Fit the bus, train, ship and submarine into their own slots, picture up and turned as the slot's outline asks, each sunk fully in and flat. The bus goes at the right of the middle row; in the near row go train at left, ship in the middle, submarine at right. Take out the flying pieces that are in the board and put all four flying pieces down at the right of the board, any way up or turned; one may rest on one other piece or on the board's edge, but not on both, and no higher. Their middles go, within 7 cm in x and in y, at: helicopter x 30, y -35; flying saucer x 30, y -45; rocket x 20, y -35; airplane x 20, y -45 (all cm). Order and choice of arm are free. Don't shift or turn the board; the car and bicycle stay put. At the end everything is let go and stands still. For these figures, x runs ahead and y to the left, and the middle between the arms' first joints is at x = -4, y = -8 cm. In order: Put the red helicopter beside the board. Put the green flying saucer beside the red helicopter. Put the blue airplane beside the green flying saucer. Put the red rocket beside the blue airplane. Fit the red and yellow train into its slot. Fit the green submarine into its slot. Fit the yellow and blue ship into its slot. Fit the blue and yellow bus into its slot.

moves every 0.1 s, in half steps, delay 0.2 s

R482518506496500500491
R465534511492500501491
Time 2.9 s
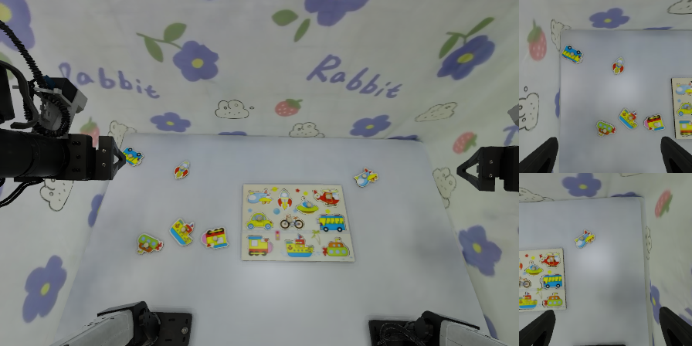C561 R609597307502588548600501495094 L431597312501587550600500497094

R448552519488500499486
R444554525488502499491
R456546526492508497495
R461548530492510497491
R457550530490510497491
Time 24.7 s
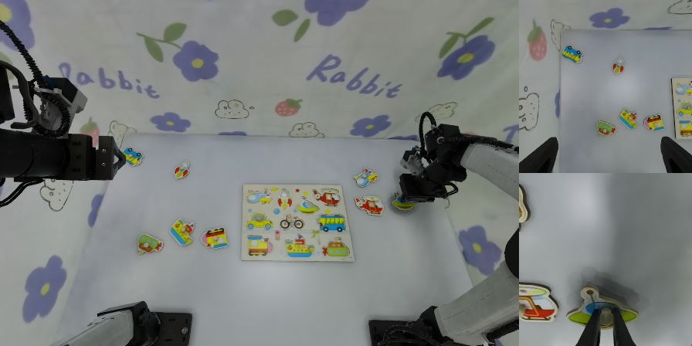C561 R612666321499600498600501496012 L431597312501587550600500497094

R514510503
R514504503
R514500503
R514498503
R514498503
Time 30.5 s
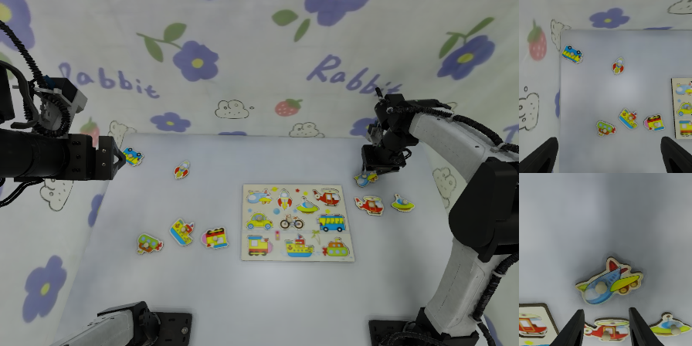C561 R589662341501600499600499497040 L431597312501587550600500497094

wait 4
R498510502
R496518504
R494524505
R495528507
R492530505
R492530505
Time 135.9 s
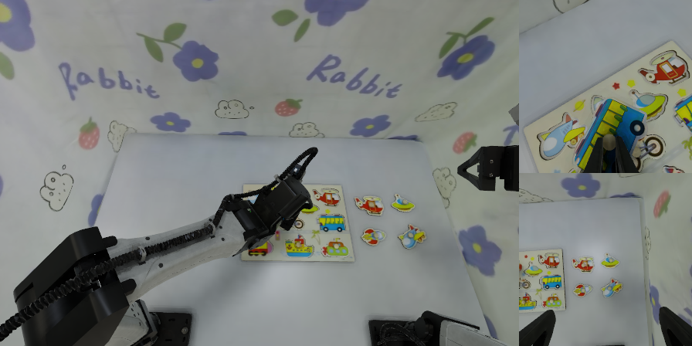C561 R609597307502588548600501494094 L525653315534575557583505444012

L612478469506544483490
L615480467506546483490
L608480470506542483490
L599486468506540483490
L588488472506536483490
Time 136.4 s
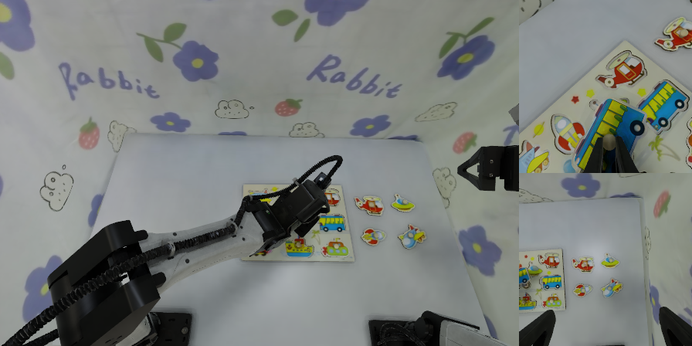C561 R609597307502588548600501494094 L539656311546576547568505427012

L584490476506534483490
L578488478504530482490
L569480481504526482490
L561480484504522482490
L557480487506520481490
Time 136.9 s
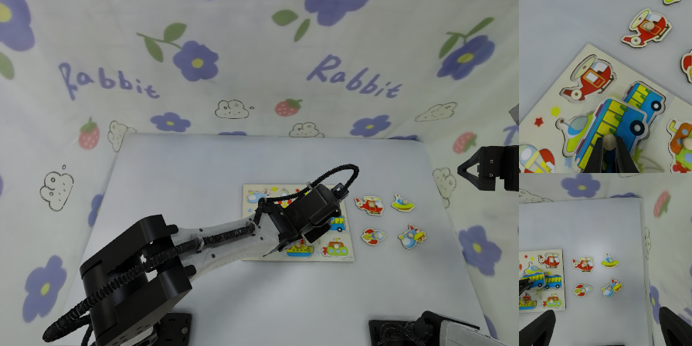C561 R609597307502588548600501494094 L547660308551576539556504417012

L553484487506518481490
L551486487504516482490
L549486485504516482490
L547488485504516482490
L545486486504514482490
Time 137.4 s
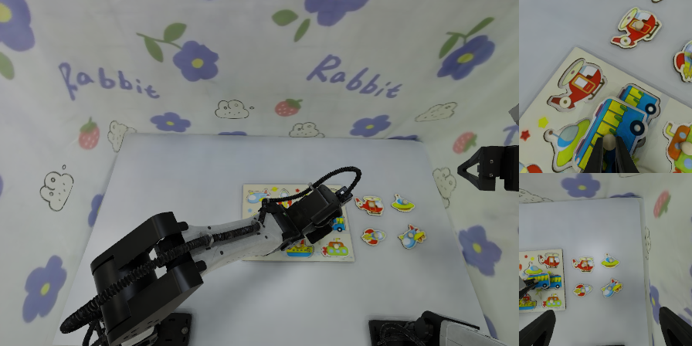C561 R609597307502588548600501494094 L549662307554576537552504415012

L541482486502512484490
L537482486502510484490
L535480487503510486490
L535480489503510486490
L535482487503510486490
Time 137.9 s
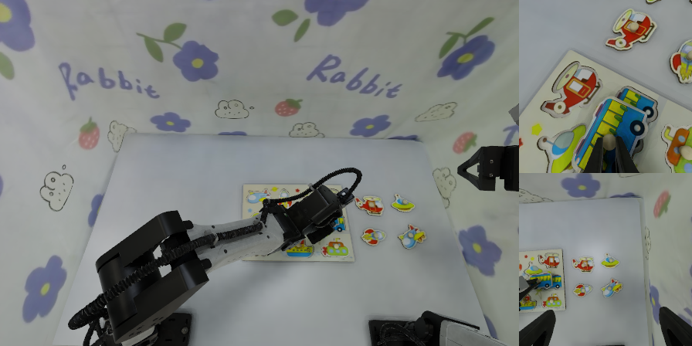C561 R609597307502588548600501494094 L550663307556575535550504413012

L533482489503508486490
L526484494503506488490
L514488501501502492490
L506494503
hold
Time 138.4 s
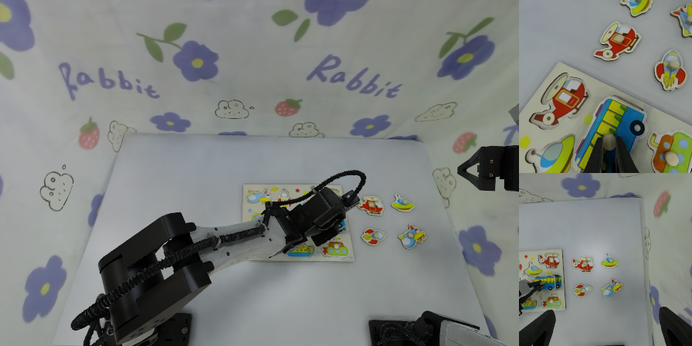C561 R609597307502588548600501494094 L555661305562571533546502411012

hold
L496500502
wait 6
L500508500
L504516498
L504516498
L504522498
L506522497
L506518497
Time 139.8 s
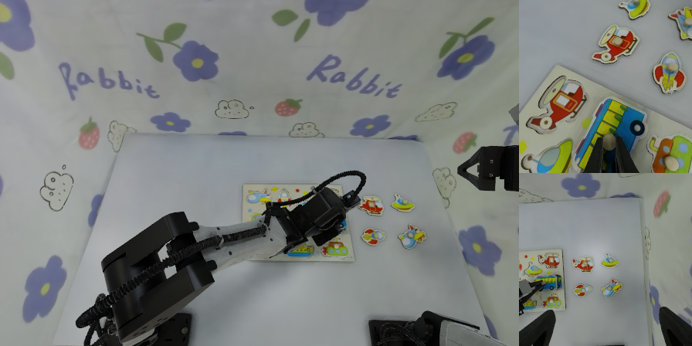C561 R609597307502588548600501494094 L555662305562571533546502411012

L506520497
L506522495
L504522496
L504522496
L501516494
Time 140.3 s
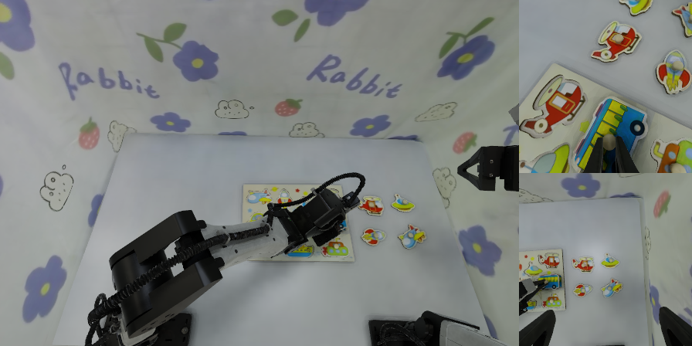C561 R609597307502588548600501494094 L556664306562571533546502411012

L501514494
L499512492
L499512492
L499512492
L497514492
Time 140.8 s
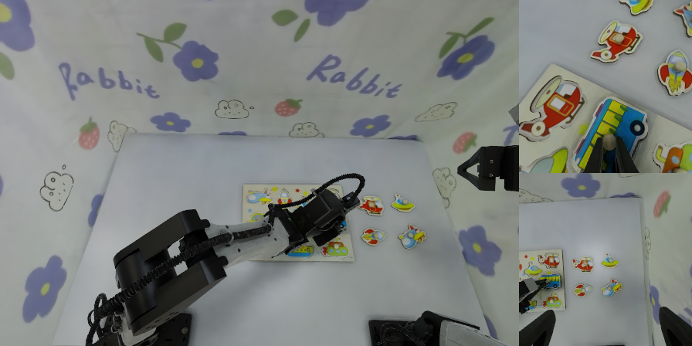C561 R609597307502588548600501494094 L557665306563570533546501411012

L497514494
L494514497
L494510497
L494508499
L496502500
hold
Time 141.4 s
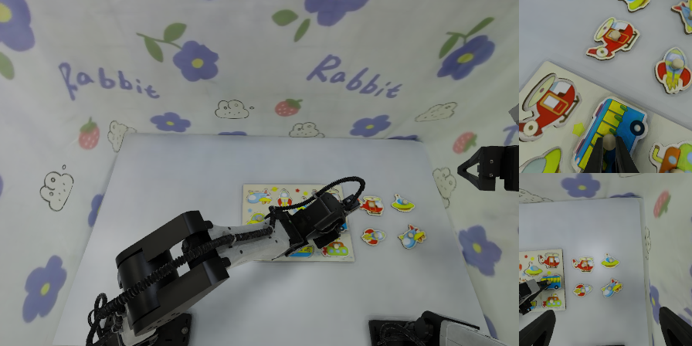C561 R609597307502588548600501494094 L557666305563571533546501411012

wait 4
L498500502
L498502502
L498506502500498502490
L498506502
L498508502
L498510500
L498514498498500502490
L500510498
L502506500
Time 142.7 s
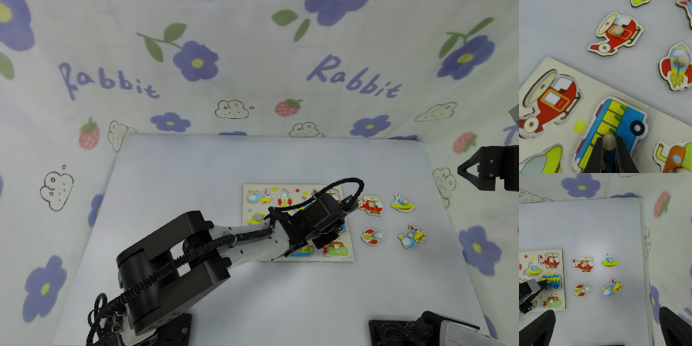C561 R609597307502588548600501494094 L556668305562571534546502411012

L500506500
L500504500
L500504500
L502504500
L502504500
L500504500
L500504500
L500504498
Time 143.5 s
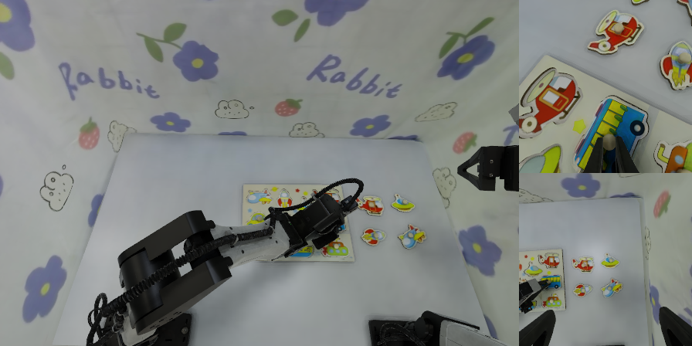C561 R609597307502588548600501494094 L556668305562571534546502411012

L500504500
hold
L500504498
L500500500
L500498500
L500498500500500500530
L500498498500500500530
L500496498500500500523
L500494498
L500494498
L500494498
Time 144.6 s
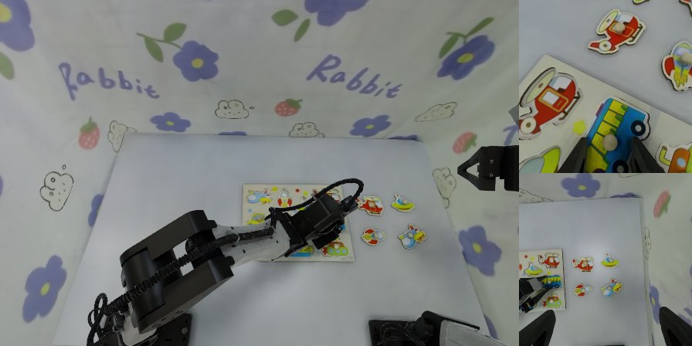C561 R609597307502588548600501494094 L556669305561571534547502412041

L500494498
L500494498
L500494498
L500494498
L500494498
L500494498
L500494498
L500494500
L500494500
L500496500
L500496500
L500494500
L500494500
L500496500
L502480500502500498500
L504466502503500494500
L506444503505500489500
L513424509508500483500
L494408501508500483500
L471404489509500487500
L441404471505500491516
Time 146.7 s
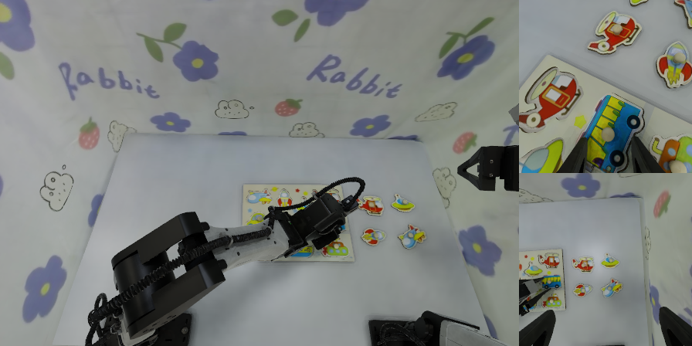C561 R609597307502588548600501494094 L556663304562571534547502412041

L420414461502500498516
L411420456500500500525
L407424455498500502517
L405430453498498504525
L405436453497498506517
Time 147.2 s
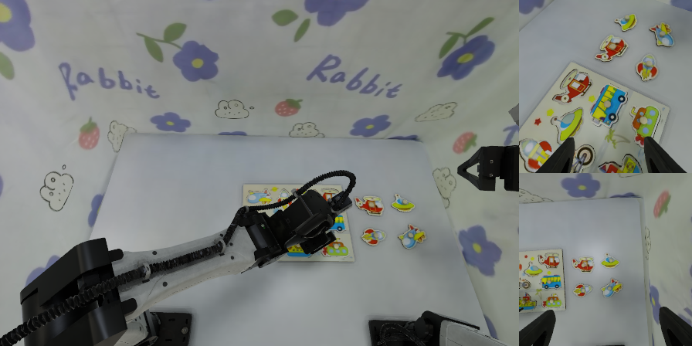C561 R609597307502588548600501494094 L542643297564568535547502412072

L414448458497500506514
L420460459497500508506
L435476468495500509500
L443486473495500509500
L464498485497500506500
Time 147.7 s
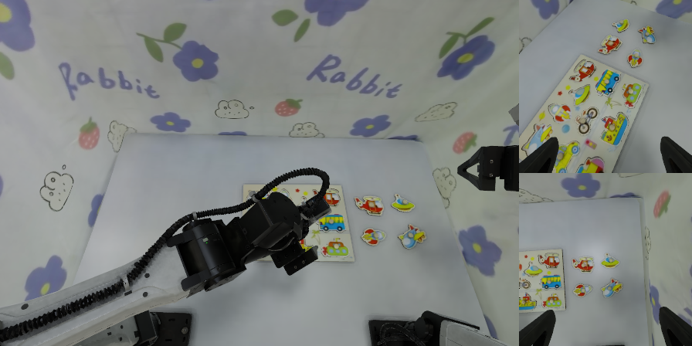C561 R609597307502588548600501494094 L527628289564569535547502412094

L483502494
L496504502
L503502506
L505498506
L507498507
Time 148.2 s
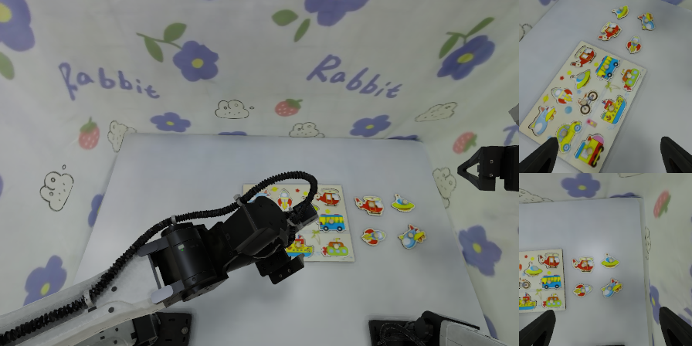C561 R609597307502588548600501494094 L521627285560573533547502412094

L507498507
L507498507
L507496505
L507494505
L506494503
L504498502
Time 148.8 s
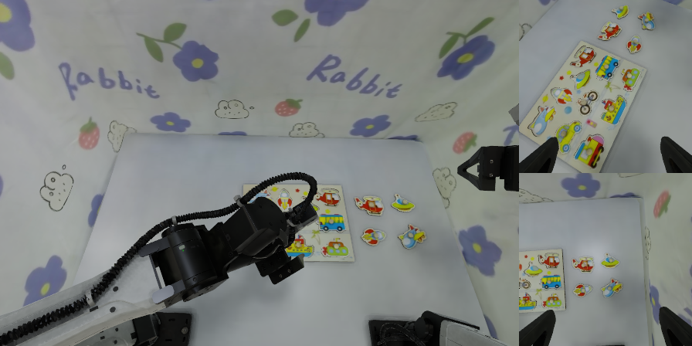C561 R609597307502588548600501494094 L522627286561572533547502411094

hold
hold
hold
hold
hold
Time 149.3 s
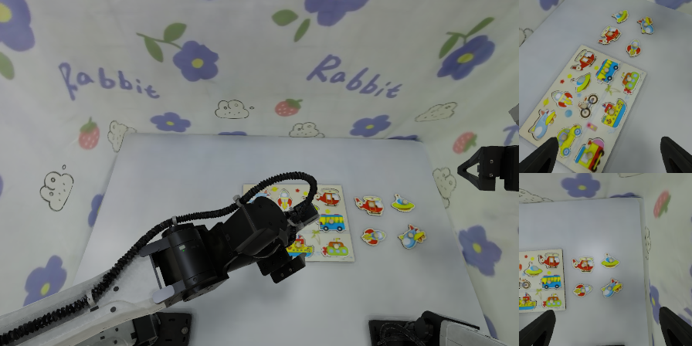C561 R609597307502588548600501494094 L522627286562571534546502411094

hold
hold
hold
hold
hold
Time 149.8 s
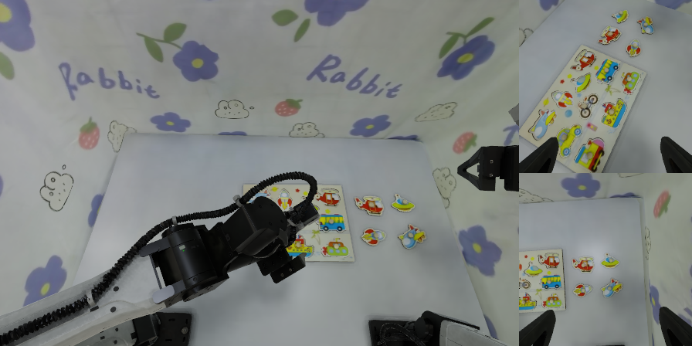C561 R609597307502588548600501494094 L522627286562571534546502411094

hold
hold
hold
hold
hold
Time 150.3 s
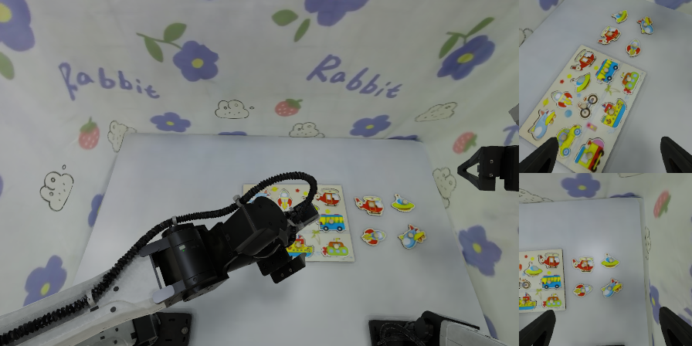C561 R609597307502588548600501494094 L522627286562571534546502411094

done
